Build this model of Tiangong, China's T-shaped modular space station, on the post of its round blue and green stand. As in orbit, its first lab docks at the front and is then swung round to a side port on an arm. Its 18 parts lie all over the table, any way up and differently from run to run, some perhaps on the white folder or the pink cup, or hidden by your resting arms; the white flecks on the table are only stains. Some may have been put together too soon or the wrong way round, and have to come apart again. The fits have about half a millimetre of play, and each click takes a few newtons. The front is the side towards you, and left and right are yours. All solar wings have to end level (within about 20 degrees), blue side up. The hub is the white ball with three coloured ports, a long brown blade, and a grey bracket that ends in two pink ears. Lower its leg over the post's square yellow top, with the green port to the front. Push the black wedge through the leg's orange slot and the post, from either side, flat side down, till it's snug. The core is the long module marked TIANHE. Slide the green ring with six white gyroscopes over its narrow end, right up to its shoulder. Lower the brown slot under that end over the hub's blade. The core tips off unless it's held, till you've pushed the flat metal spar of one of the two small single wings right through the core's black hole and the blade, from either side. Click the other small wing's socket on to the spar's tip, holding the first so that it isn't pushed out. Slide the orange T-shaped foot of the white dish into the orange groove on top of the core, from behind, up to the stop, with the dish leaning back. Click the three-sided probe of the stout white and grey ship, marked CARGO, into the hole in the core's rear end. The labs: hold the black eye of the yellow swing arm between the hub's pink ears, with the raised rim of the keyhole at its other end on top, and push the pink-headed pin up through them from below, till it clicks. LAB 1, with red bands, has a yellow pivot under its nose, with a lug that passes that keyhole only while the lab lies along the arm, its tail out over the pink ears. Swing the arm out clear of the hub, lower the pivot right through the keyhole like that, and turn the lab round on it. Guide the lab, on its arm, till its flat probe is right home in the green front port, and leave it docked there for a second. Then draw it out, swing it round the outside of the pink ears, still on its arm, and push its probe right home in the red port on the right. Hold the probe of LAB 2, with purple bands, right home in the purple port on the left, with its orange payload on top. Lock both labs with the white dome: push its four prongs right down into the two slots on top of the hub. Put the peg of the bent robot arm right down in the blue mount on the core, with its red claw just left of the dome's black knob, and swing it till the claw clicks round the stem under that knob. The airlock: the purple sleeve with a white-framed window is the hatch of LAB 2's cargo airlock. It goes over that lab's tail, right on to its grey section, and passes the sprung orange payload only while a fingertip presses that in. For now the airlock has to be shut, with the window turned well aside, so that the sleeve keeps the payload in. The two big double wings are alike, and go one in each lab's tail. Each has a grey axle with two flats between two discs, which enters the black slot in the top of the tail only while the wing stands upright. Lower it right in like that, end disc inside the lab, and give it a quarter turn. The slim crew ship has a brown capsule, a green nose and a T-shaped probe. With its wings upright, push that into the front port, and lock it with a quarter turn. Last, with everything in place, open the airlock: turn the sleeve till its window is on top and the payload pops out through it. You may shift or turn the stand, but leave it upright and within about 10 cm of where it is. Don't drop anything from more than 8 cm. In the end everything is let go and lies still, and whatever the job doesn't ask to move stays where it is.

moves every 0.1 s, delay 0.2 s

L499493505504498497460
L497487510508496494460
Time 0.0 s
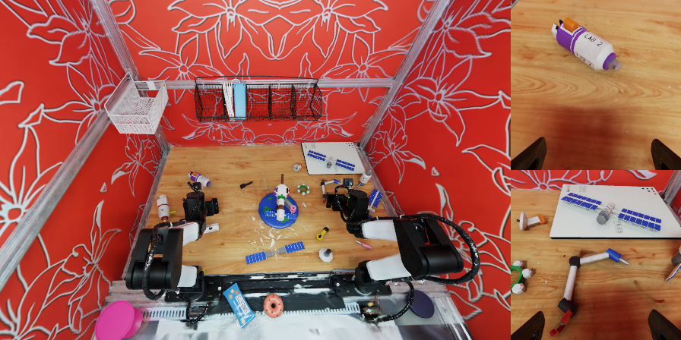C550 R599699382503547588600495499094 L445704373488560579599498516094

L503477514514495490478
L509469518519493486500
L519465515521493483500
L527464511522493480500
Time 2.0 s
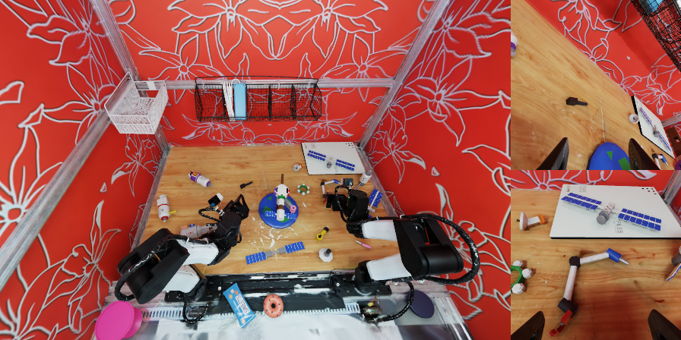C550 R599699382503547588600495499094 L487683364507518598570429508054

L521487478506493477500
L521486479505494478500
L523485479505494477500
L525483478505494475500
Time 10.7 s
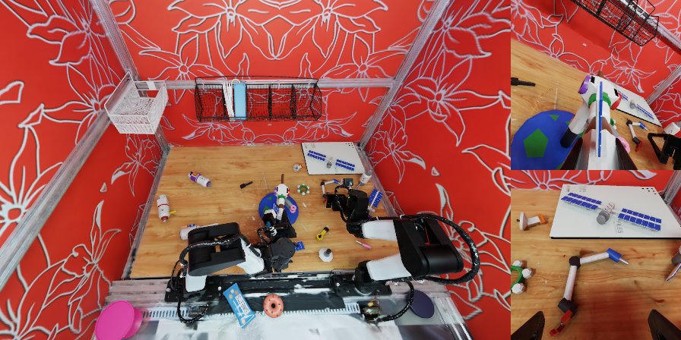C550 R599699382503547588600495499094 L529679348510503599588454493028

L501502499504500530490
L501502499504500530490
L501502499504500530490
L501502499503499522490
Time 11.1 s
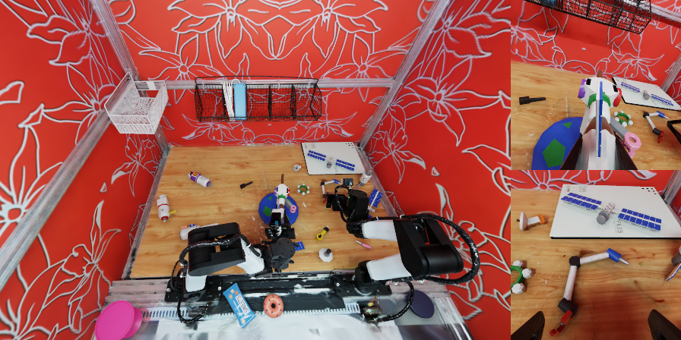C550 R599699382503547588600495499094 L529678348510503599597479491028

L501502499502499515490
L501503499501499509490
L502503499501500505490
L502503499501500503490
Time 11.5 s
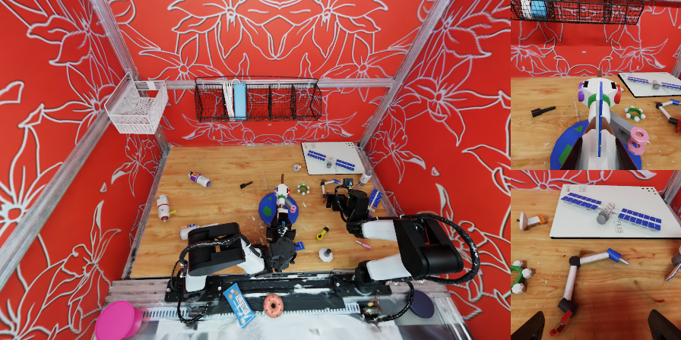C550 R599699382503547588600495499094 L529678348509503600600498491028

L502503499
L501502499
L501502499
L500502499
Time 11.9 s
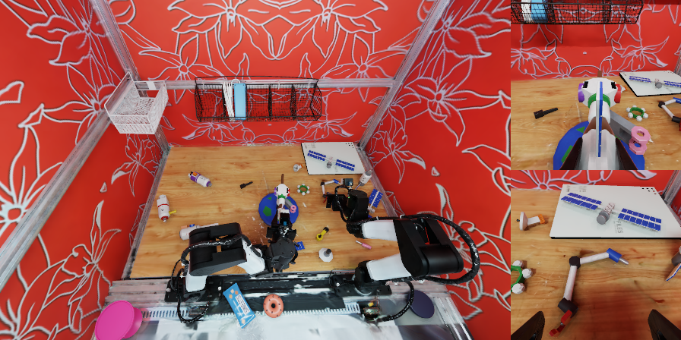C550 R599699382503547588600495499094 L529678348509502600600501491028

L500502499
hold
hold
hold
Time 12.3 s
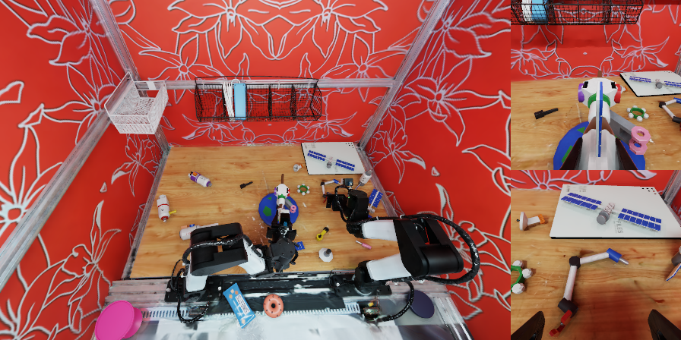C550 R599699382503547588600495499094 L529679348508502600600501492028

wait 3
L499502497
L499502494
L498502493
L497502491
L497502489
L497502489
L497501488
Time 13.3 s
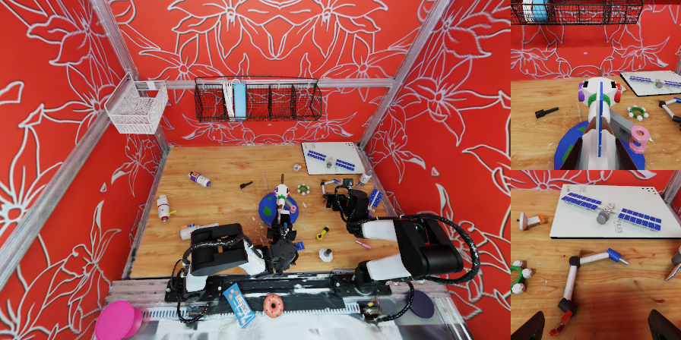C550 R599699382503547588600495499094 L529679347508502600600501492028

L497501488
L496501489
L496501488
L496501488
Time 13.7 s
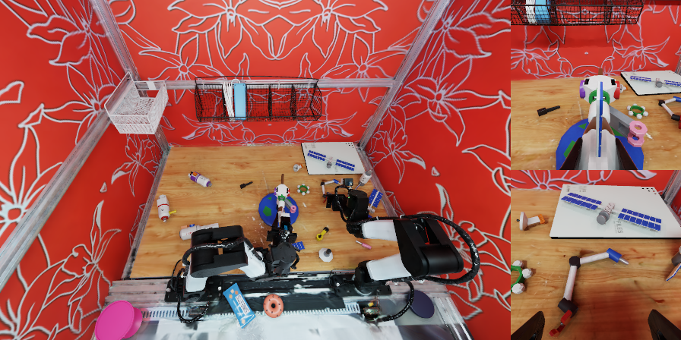C550 R599699382503547588600495499094 L529679344507502600600501493028

L496498490
L495496492499499497490
L493495491499498497490
L492494492500497496490
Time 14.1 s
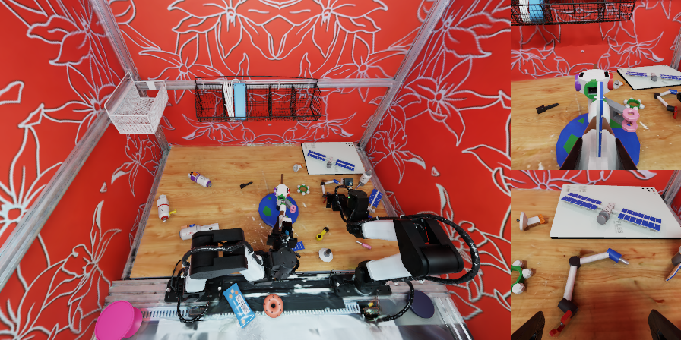C550 R599699382503547588600495499094 L530681341511503599599505489028

L491491494500497495490
L490490497500497495490
L491490499500497495490
L491489499501497495490
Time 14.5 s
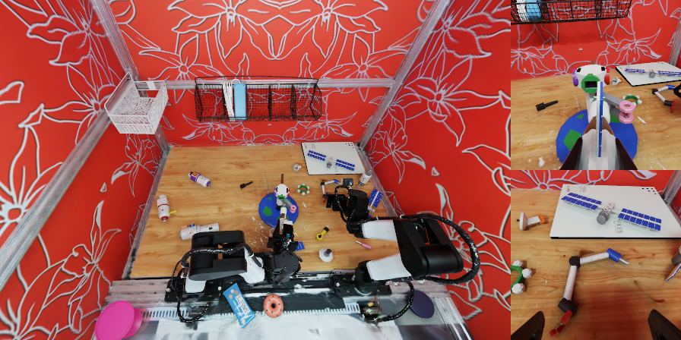C550 R599699382503547588600495499094 L530682339511504599599506488028

L492490499501497495490
L492490499501497494490
L494490499500497495490
L496491499500498496490
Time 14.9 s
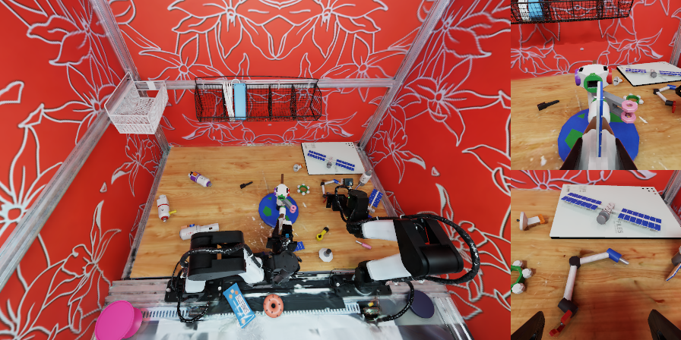C550 R599699382503547588600495499094 L529682339511504599599506489028

L498495500
hold
L501504500
L501504500
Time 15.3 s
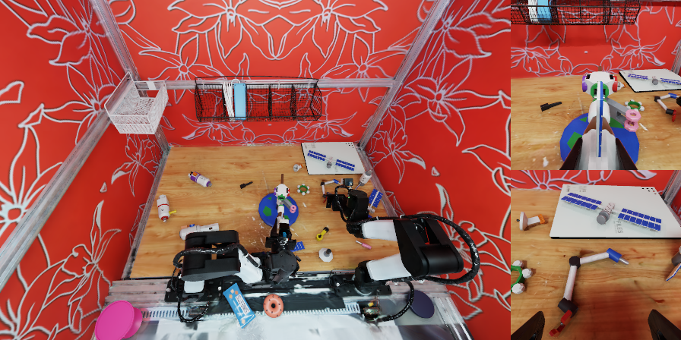C550 R599699382503547588600495499094 L527678339508502600600501492028

L501503500
L501502500
L501502500
L502501500
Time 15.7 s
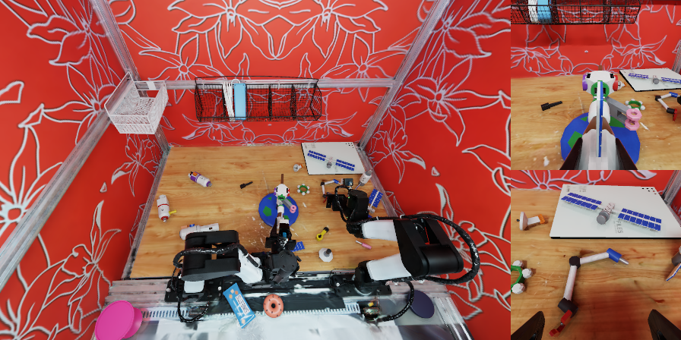C550 R599699382503547588600495499094 L527679339508503600600502492028

hold
hold
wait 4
R492500506497496502460 L508491495500501495490
R485501512493492504460 L514481490500501491490
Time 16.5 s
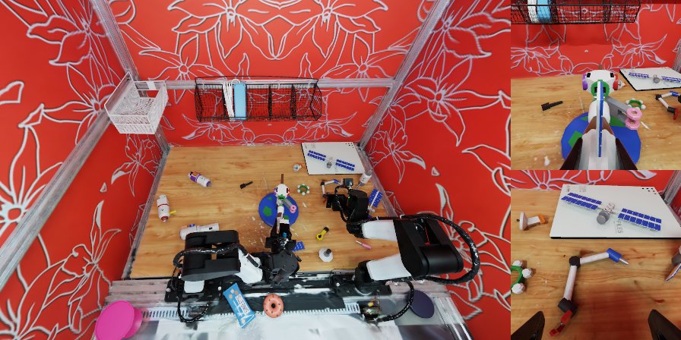C550 R599699382503547588600495499094 L527679339508503600600502492028

R478499518490489506465 L521468490500502485490
R474497519488487508486 L521460494500502482490
R476501513487488507492 L515461498500501483490
R476504507485488508500 L511459509501500483490
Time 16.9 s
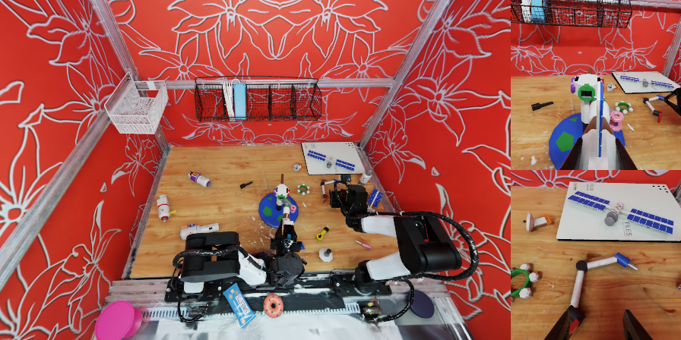C550 R596698386497551586600498505045 L533675336511502599599495489028

R475505503484488508500 L510459518501500483490
R475504502484488508500 L510460523502500483490
R474500501484488509500 L508459532503501483490
R473498499484487510500 L507460535503502483490
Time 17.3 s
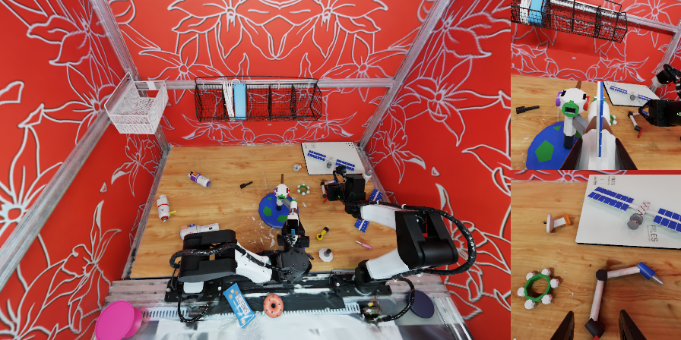C550 R591696391485559579599505515041 L538666338512500599598481489028

R473498496484488510500 L507462536504503483490
R473495494484488510500 L507463538504504484490
R473494491483488511500 L507465539505505486490
R473493490483488511500 L506468539505505487490
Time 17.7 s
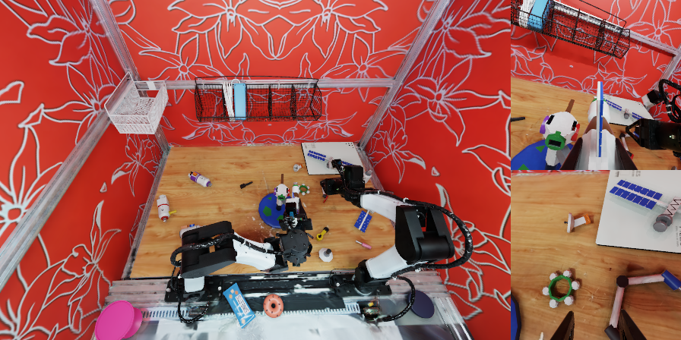C550 R585694394473566570596515523041 L540657349509496599594468490028

R470487487481487513500 L506477527504505491490
R468484483479486515500 L507487513502505495490
R466477479477486517500 L507494504501504498490
R465474474476486518500 L506496502501503499490
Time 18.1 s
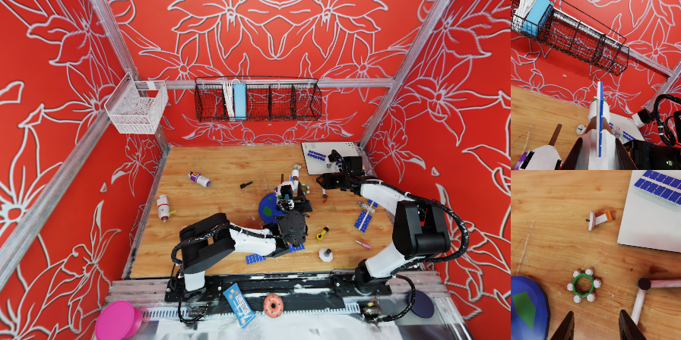C550 R579689394461571558592527529041 L540649360510491599590458488028

R465472469475487519500 L504494502501502498490
R466471465474487519500 L504494502501502498490
R473480468478490515500 L502493502501502498490
R475478467478491515500 L501495502
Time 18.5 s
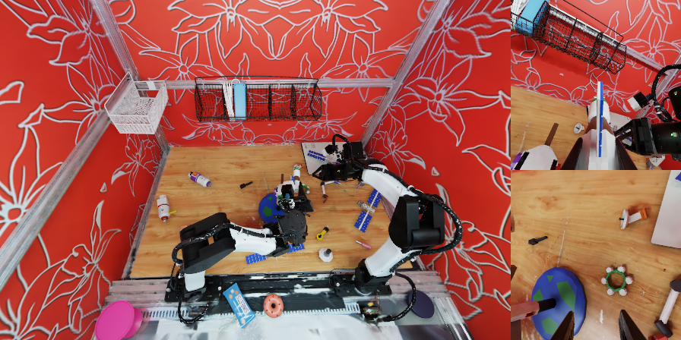C550 R571678393445572542583544533041 L541650360512491599590458486028

R475474465478491516500 L499497502
R478475470480492515500 L498498502
R478469469481493516500 L498498501
R477467467479493516500 L498498500
